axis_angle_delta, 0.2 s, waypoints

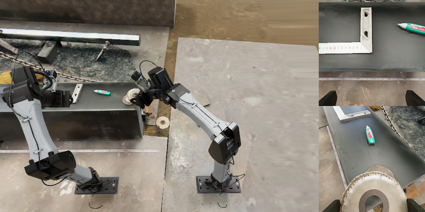R 357 84 383, 30 76 -57, 89 -45 -12, 82. L 307 405 424, 46 -1 -89, 0 -100 1, 88. Camera -114 -36 1091, 50 2 -87, 0 -100 -3

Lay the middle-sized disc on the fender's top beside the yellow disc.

right position: 0.7 4.4 -1.0; rotation: -0.10 0.20 -0.98 3.9; gripper: 4.1
left position: 0.0 0.0 0.0; gripper: 8.8
